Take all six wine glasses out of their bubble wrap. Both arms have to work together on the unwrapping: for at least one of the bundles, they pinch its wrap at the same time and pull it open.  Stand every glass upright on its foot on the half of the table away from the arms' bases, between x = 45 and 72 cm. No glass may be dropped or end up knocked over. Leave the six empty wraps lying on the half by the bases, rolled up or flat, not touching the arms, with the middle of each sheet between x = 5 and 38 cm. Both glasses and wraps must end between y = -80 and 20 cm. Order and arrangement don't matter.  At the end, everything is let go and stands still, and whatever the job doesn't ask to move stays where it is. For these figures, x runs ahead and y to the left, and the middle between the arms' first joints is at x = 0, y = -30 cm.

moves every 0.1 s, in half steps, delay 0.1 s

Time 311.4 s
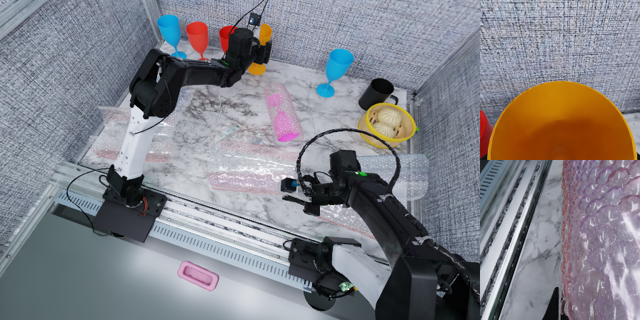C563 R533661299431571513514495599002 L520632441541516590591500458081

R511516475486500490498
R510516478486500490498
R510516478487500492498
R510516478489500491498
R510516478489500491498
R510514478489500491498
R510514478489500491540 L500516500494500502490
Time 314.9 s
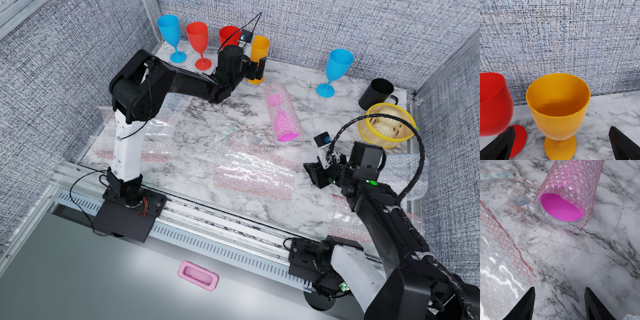C563 R557657329470569566590498543050 L513636426543517589590501456093

R498472566525530513500 L489486487
R502468558526524510500 L489484487
R502460558526522510500 L489486487
R500460552528518508500 L489486487
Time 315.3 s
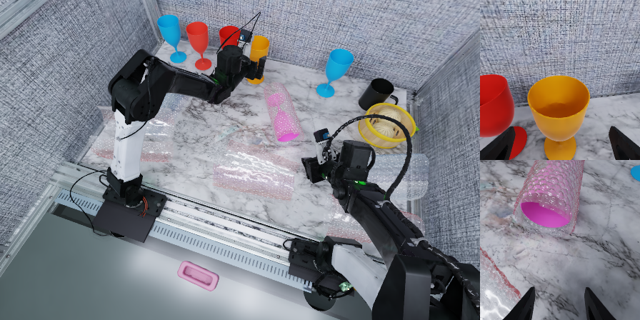C563 R557659334479567571595498530050 L513635426543516589590501456093

R495462550526518509500 L489486487
R496464545524516509500 L490484489
R496464545525516511500 L490484489
R496464547526516510500 L490484489
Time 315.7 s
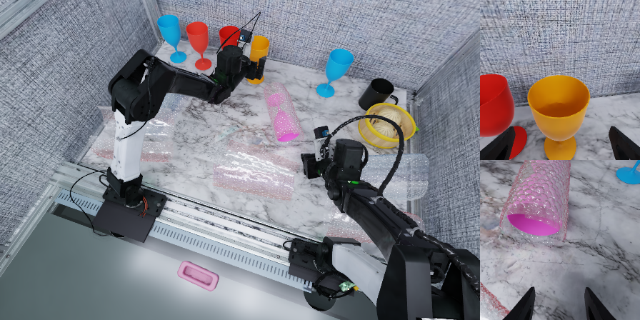C563 R557660338485564575598498521050 L513635426543516589590501456093

R494464540524510509500 L490484489
R493460536523506507500 L490484489
R493456532521502508500 L492486488
R490458528521498506500 L495490491
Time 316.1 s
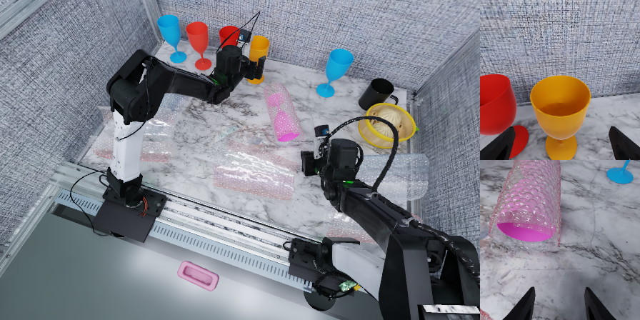C563 R558660340490563577599499514050 L512634425542516589590501457093

R489460525519496507500 L498498494
R489462525519494507500 L499506498
R487462525519494507500 L499508498
R487462525519494507500 L499508498
R488462523517494507500 L499508498
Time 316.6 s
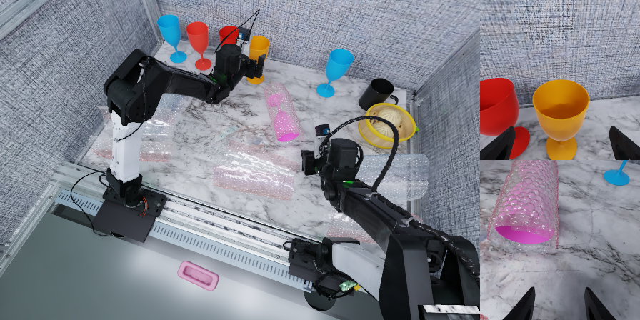C563 R558660340491562578599498513050 L512632425542515590590500457093

R488462523517494507500 L499508498
R488464523517494507500 L499508498
R486462523517494507500 L499508498
R486464523517494507500 L499508498
R488464523517494507500 L499506498
R488464523517494507500
R488464523517494507500
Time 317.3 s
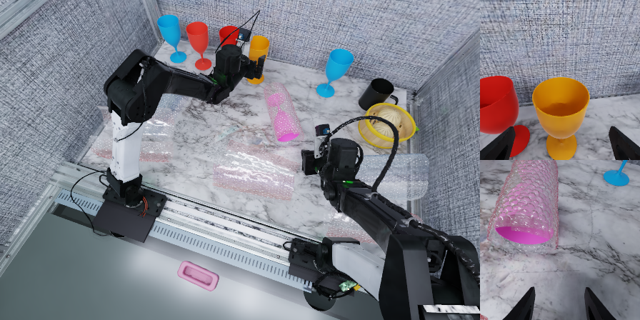C563 R558660340491562578599498513050 L512633424542516589590501457093

R488462523517494507500
R488464523517494507500
R490464522516496505500
R490466520516494505500
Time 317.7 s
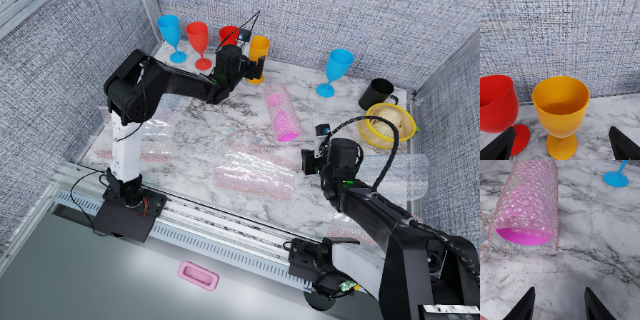C563 R558659341491561578599498512050 L511634424542516589590501457093

R490468520514494506500
R490468520514494506500
R490468520514494506500
R489468518514494506500
R490468520514494506500
R490468520514494506500
R484480537517492507500 L488500489497514505500
R480494555521490508500 L478502478495528512500
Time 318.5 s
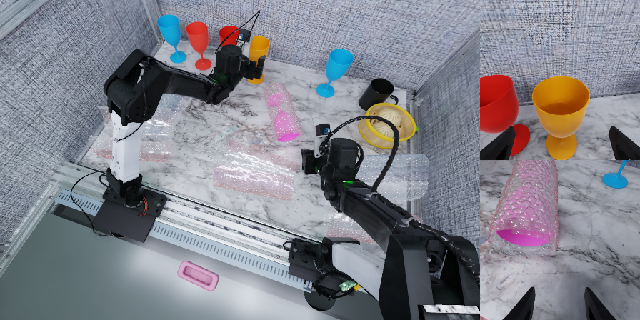C563 R558659341491561579599499512050 L511634424542516589590501457093

R477502566521488508500 L471504463493542517500
R476494571526488509500 L467502462493550519500
R478478570527490506500 L469510457493554519500
R481470571527492506500 L477520449492560521500
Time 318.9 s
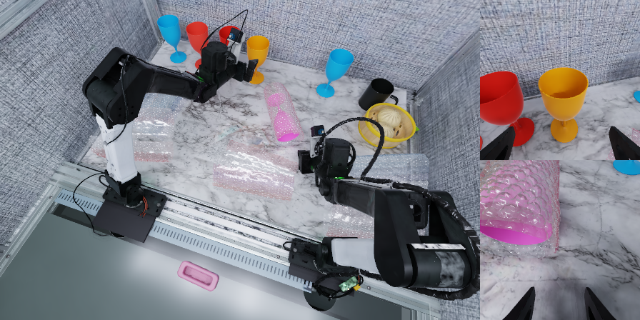C563 R557669345489563577599500514050 L505633419553522582583503445093

R483466571525494505500 L482526443493562523500
R486472568520496504500 L480528439493564523500
R486476561518496505500 L475526436492564521490
R488476554518496503500 L472526433492564520490
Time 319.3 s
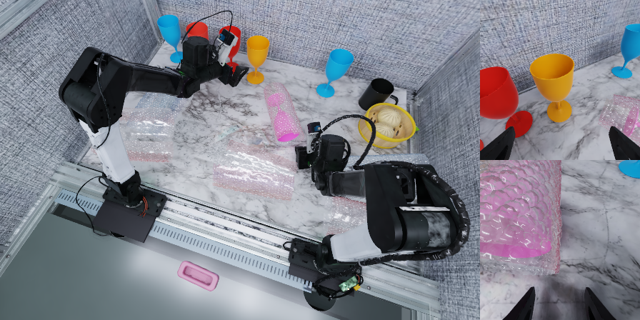C563 R556671351488562578599500515050 L499634413569531565567507426091

R487472546518496503500 L469528430492564520488
R488466542518496503500 L468530426492566520493
R491464537518496505500 L466532421491566518489
R492464534518498505500 L465530419490568516493
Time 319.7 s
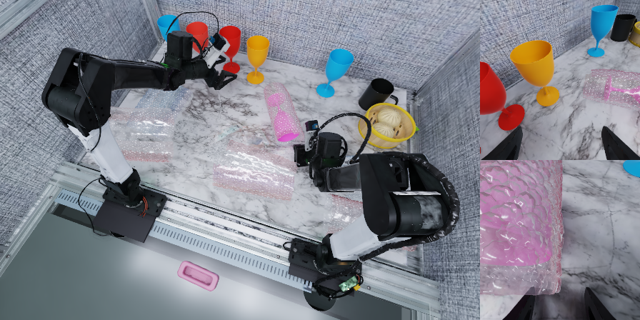C563 R556673353488562578599500515050 L493636406580540545545509411076

R491466530516498505471 L467524416492568513490
R490466528516496503471 L469518416493568511493
R492468528514496504463 L471520411492568509491
R492468528514496504478 L471528404492566507494
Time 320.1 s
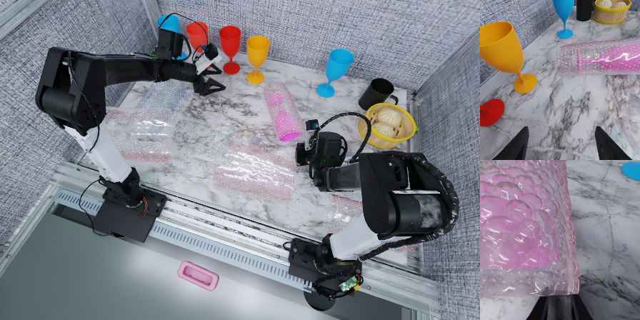C563 R556672354488561578599500515014 L486640396585549520519508402063

R492468528514496504493 L472538400487566506500
R492468528514496504500 L473550397483564507500
R492468528514496504500 L475558397482564508500
R493472523513496502500 L475554397481560506500
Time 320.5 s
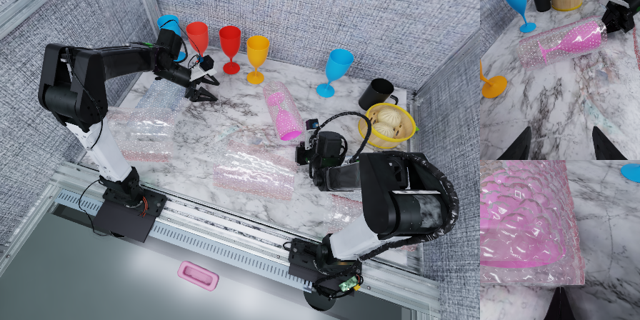C563 R556671355488560579599500515000 L483644385583556496489508401059

R493480517509498503500 L480536418484546501500
R487488511505490503500 L482526426482540497500
R482492508503484503500 L486520435484534497500
R479494507503480501500 L490520442482532497500
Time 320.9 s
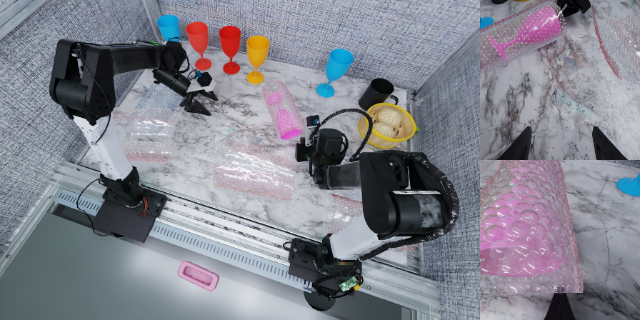C563 R555668357487556582599500516000 L479649374577559476467505406059

R480498502501480502500 L491518446482528497500
R485502500500484500500 L492514461483520499500
R485504499500478500500 L495510470485512499500
R483504499497470499500 L498506480485508499500
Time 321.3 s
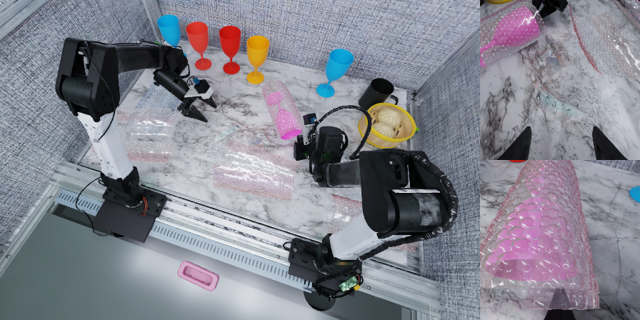C563 R552667358480555581597501524000 L478651369573559466456504410059

R481502500497462499500 L499506484485504499500
R479502499498458501500 L500508485485502499500
R479508492496454501500 L500508487485502499500
R477514486494454500500 L500508487485502499500
